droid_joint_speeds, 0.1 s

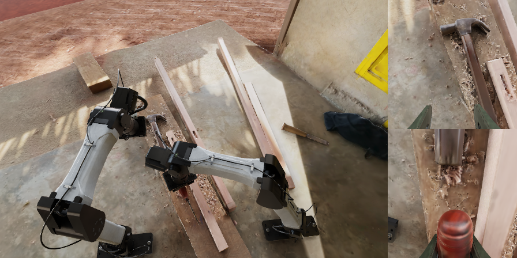R joints 67 122 116 -78 2 46, 172 90 146, 6 8 -100, 36 -93 -5, 32. L joints -16 89 92 -67 -7 -14, 355 233 253, 45 1 -89, 1 -100 -1, 49. Camera -95 42 892, 56 -3 -83, -9 -100 -3

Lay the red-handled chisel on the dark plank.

[0.01, 0.05, -0.08, 0.07, -0.02, -0.01, 0.76, 0.00, 0.00, 0.00, 0.00, 0.00, 0.00, 0.46]
